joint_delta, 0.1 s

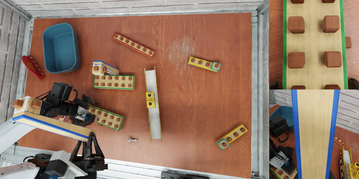R joints 81 82 65 -25 60 26, 203 24 273, 91 23 -35, 31 -93 18, 31. L joints -17 104 53 -35 30 86, 254 134 17, -11 -49 -86, -97 24 -2, 93. Camera 318 -181 696, 9 17 -98, 7 -98 -17

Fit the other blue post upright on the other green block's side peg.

R500500500500500500469 L506492490496498497501
